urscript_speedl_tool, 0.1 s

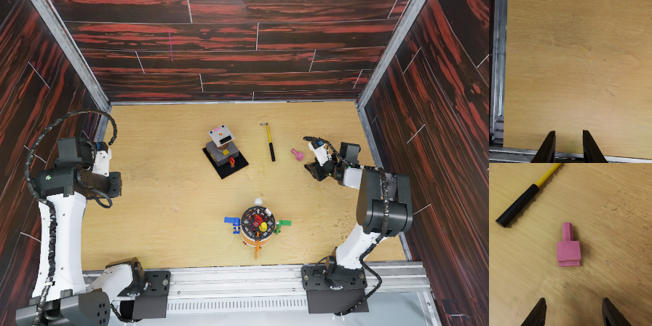R 271 898 523, -42 67 61, 82 0 57, 49. L -362 706 327, -4 92 38, 99 0 11, 27. Camera 936, 1 86 50, 100 -1 0

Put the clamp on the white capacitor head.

speedl(in_tool([-0.009, 0.007, 0.014, -0.03, 0.03, 0.03]), a=5) # right
rq_move(119) # right
speedl(in_tool([0.000, 0.000, 0.000, 0.00, 0.00, 0.00]), a=5) # left
rq_move(180) # left
